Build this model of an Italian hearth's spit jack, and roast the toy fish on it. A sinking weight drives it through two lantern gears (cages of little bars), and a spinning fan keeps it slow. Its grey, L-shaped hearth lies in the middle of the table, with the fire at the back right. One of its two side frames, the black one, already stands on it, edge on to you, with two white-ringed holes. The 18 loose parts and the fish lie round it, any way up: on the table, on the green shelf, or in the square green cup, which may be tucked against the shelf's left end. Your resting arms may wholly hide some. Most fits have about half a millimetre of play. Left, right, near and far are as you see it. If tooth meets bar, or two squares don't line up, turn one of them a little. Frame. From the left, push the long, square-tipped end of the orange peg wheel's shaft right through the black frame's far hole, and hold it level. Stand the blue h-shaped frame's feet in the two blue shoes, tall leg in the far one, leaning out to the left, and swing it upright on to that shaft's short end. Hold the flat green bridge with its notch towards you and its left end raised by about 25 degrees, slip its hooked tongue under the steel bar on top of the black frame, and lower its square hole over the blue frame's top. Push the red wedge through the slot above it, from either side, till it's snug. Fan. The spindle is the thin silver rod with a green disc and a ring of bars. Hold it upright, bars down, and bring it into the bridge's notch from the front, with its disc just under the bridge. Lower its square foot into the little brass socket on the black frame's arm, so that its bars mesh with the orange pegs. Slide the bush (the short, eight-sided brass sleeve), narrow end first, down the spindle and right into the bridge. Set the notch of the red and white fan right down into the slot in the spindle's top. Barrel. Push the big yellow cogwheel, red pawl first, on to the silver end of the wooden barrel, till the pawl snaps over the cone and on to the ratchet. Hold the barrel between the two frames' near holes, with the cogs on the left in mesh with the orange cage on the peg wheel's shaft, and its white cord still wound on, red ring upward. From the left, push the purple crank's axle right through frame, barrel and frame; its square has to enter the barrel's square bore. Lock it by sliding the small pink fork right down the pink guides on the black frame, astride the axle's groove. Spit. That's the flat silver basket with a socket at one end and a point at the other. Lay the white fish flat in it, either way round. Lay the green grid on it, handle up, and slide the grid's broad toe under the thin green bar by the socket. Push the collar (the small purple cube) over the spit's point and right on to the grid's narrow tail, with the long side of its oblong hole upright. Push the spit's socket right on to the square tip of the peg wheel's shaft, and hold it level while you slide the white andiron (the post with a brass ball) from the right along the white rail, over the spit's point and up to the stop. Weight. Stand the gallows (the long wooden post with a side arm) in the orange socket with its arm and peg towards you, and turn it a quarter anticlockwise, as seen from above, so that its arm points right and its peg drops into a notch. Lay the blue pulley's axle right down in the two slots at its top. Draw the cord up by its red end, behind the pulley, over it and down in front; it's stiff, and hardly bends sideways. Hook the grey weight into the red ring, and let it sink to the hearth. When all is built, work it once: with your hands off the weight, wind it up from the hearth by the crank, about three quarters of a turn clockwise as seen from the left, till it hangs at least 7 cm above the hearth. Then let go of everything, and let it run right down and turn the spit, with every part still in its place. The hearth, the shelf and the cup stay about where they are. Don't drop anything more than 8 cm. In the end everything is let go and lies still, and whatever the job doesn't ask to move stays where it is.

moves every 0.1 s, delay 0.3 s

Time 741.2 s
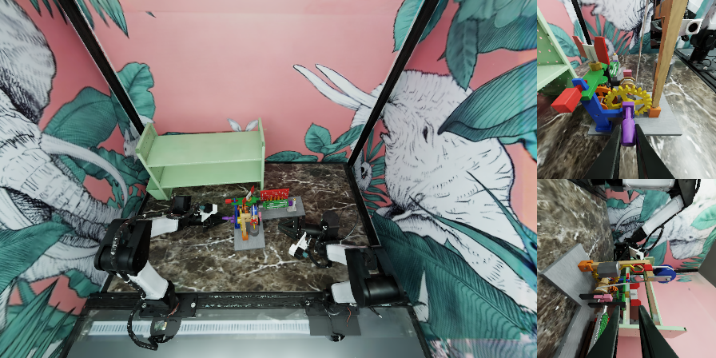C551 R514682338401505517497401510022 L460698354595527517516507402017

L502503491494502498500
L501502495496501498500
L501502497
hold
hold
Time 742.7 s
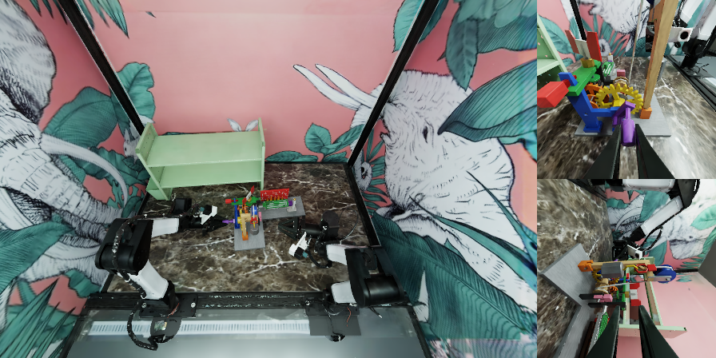C551 R514682338401505517497401510022 L460699350596524513514499401017

hold
hold
L500500501500500501529
L500500501500500501529
L500500501500500501517
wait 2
L500499502
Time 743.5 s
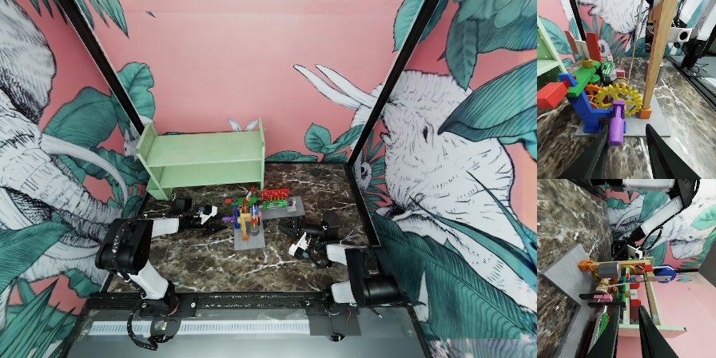C551 R514682338401505517497401510022 L461699350596524513513499401045

L494498502
L489497502
L485496501
L484496499
L483496497
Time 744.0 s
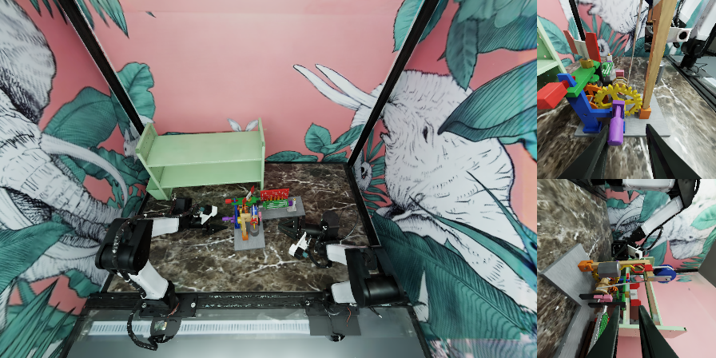C551 R514682338401505517497401510022 L460699350596525512512499401045

L484496496
L485496495
L485497494
L485497494498499498500
L486497495
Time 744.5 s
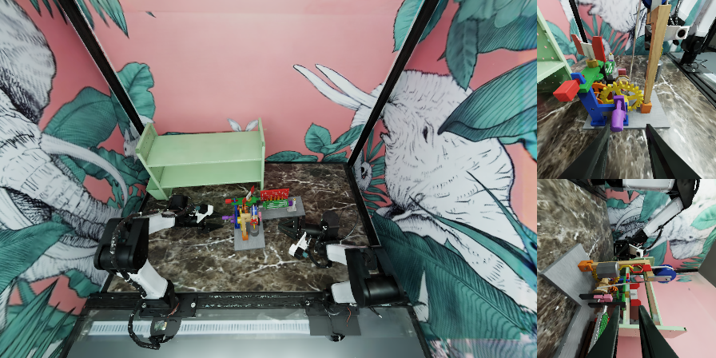C551 R514682338401505517497401510022 L456697351596526513512502401045

L486495498
L485494499
L485495499
L486495498
L489496498
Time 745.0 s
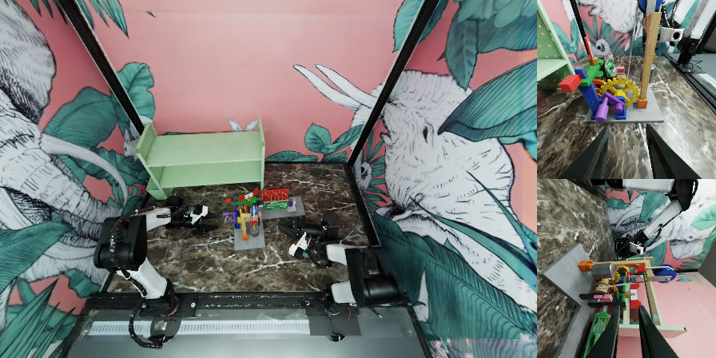C551 R514682338401505517497401510022 L451697349596525512512501401045

L490496498
L489496498
L489496499
L491496499
L494497499
